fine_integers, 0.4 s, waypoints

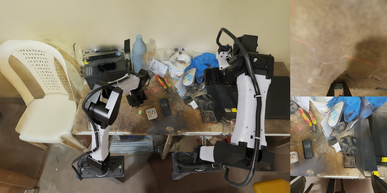R 269 -282 308, 47 -2 -88, -3 -100 1, 92. L 326 53 14, -2 1 -100, 35 -94 -1, 9. Camera -127 27 845, 53 -2 -85, -5 -100 0
26865,-28218,30844,30304,-383,7619,9180,32630,5350,1412,-30795,-5603,290,946

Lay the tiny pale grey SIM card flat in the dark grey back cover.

26866,-28204,30865,30308,-405,7633,9180,33187,4432,6440,-30797,-5457,412,538
